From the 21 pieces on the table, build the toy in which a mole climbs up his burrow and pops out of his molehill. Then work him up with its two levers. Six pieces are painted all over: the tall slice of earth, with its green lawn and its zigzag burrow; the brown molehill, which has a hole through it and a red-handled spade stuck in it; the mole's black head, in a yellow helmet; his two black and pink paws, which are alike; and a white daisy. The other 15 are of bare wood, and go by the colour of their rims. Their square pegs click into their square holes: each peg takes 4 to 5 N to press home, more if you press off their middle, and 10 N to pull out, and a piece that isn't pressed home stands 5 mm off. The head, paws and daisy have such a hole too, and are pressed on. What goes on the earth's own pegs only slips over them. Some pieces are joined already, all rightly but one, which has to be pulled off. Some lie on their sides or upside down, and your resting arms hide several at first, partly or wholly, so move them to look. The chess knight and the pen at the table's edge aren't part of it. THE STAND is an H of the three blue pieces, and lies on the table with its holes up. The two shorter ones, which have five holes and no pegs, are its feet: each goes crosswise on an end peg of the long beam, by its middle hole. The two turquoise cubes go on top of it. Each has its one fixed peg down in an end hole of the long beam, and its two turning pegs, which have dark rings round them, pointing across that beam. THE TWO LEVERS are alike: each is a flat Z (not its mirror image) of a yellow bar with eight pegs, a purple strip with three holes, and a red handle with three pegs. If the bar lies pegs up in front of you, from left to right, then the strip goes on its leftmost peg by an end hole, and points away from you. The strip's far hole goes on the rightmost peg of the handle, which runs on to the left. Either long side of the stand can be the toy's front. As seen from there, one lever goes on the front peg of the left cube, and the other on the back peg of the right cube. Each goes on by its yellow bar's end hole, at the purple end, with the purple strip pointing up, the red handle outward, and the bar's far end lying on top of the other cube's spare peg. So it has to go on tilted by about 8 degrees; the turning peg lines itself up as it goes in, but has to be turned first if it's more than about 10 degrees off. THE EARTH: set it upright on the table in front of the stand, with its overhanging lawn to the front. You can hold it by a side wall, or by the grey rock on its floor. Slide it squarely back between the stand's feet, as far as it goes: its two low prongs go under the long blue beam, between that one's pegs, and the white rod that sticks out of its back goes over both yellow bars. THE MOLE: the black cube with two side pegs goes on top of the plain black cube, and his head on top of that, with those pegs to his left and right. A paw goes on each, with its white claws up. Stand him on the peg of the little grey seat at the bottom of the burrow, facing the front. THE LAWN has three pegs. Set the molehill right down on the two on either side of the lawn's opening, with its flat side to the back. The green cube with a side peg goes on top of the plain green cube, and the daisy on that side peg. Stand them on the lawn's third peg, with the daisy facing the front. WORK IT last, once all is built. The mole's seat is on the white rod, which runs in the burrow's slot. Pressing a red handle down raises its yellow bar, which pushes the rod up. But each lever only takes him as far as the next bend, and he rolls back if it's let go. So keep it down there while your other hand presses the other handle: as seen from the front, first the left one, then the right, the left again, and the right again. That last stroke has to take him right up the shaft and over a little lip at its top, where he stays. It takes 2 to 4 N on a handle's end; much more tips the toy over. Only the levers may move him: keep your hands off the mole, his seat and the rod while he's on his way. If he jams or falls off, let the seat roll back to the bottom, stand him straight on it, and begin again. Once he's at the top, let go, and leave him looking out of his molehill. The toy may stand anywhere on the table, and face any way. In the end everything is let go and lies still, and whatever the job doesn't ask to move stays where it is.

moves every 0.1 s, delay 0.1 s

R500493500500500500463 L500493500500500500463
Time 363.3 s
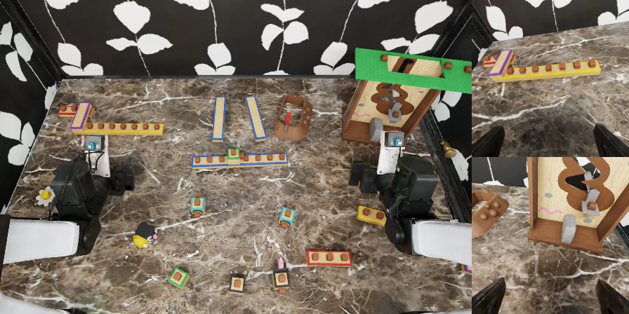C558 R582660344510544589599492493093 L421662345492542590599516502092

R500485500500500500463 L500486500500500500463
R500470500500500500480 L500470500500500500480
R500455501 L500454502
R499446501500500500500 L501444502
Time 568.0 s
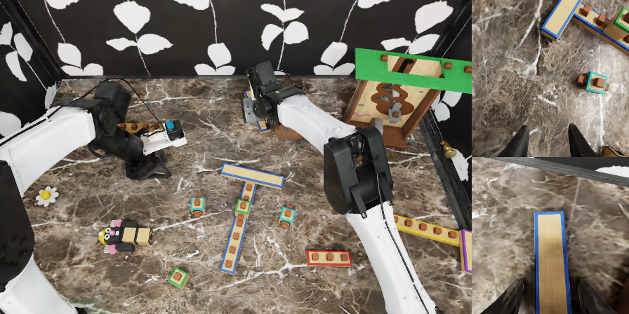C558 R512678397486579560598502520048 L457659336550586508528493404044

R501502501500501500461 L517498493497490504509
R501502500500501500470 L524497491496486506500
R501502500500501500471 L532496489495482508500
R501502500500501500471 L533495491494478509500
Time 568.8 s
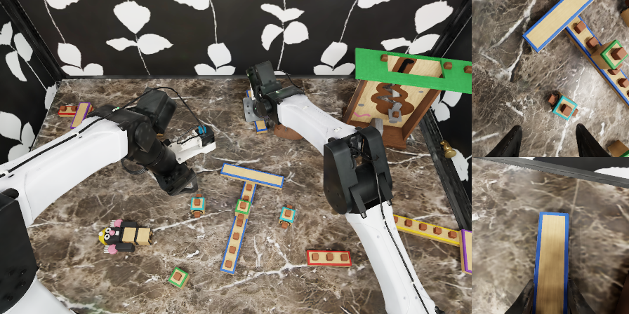C558 R512678398487578561598502519031 L472658326534594507554487417056

R503470494501500500490 L529491496495473510500
R505456493502499500490 L527496494493474510500
R505451493 L519502495493478509500
R508438499507499502490 L516506494493480510500
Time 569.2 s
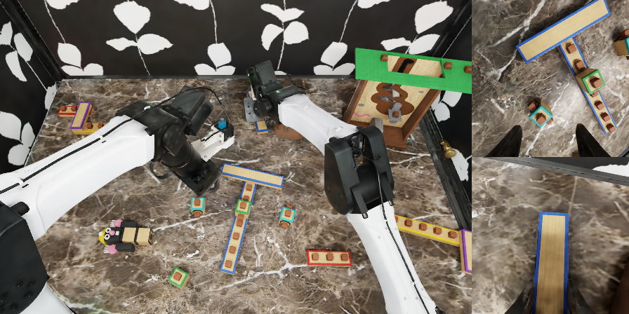C558 R513677397487579560598501519031 L483653324525596510572488432056

R510432505510499502490 L516505494493481510500
R513429508512498503490 L520503494494482509500
R512427511514497503490 L522502493494482509500
R511428511515497503490 L521503491494482510500
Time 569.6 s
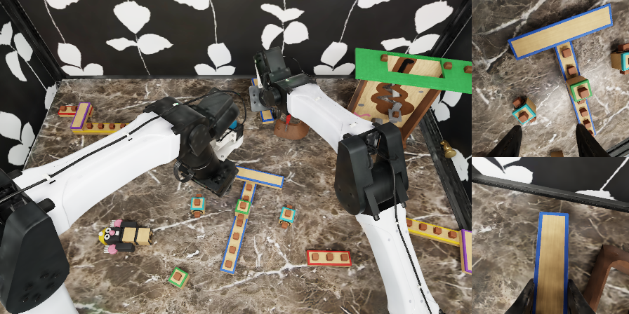C558 R517665398487575564598502518031 L489652321517598508583490445056

R509428510515496503490 L520503491494482510500
R507427509515495503490 L518504490494483510500
R507427508516495503490 L517505489494483510500
R508425508516495504490 L516505490494484510500
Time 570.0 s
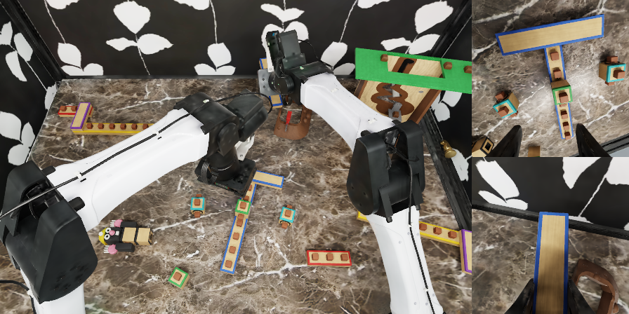C558 R521651402486568572598501518031 L496651319511599505591492459056

R508422505517495504490 L513511492495487509500
R508420501517495503490 L508516493496490509500
R508420498517495502490 L504521494497492508500
R508420497517494502490 L503519497498495507500
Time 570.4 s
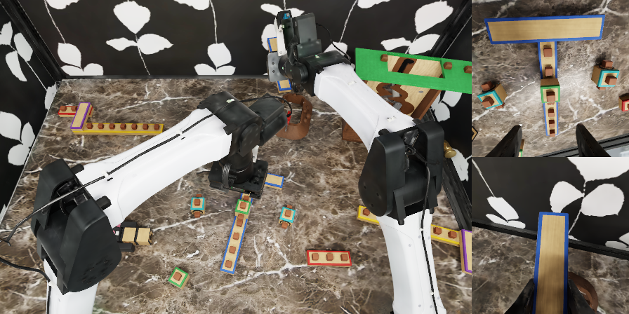C558 R526638405485560579598500519031 L501652316505600500596495471056

R509422496517494502490 L504517500500497505500
R510425495517495502490 L503516501500499504500
R510426493516495501490 L503515501501500504500
R509426490517494501490 L503514501501500504500
